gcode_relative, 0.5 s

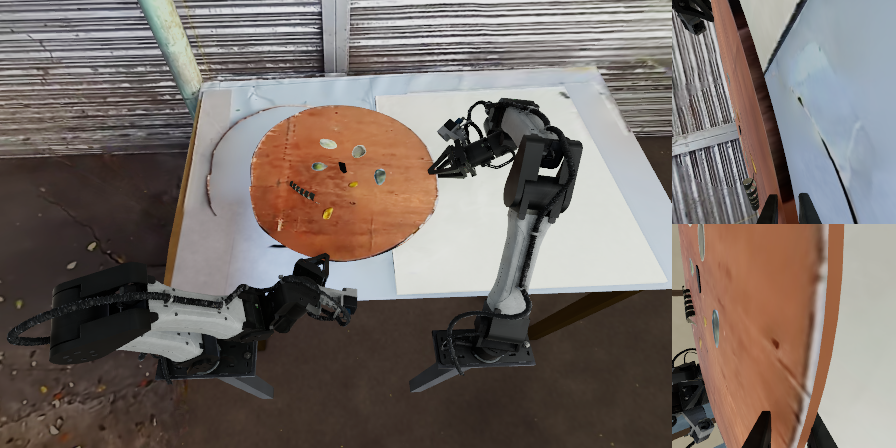R 415 -243 89, -5 83 -56, 17 -55 -82, 21. L 183 41 89, 80 -46 -39, -31 25 -92, 13. Camera -151 24 860, 48 -1 -88, -4 -100 0

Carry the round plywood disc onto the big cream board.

T1 G91 G1 X-12.1 Y-53.6 Z-1.5 A-0.1 B0.3 C-5.6 S0.0
T2 G91 G1 X15.9 Y-34.1 Z1.9 A-0.4 B0.0 C-5.7 S0.0
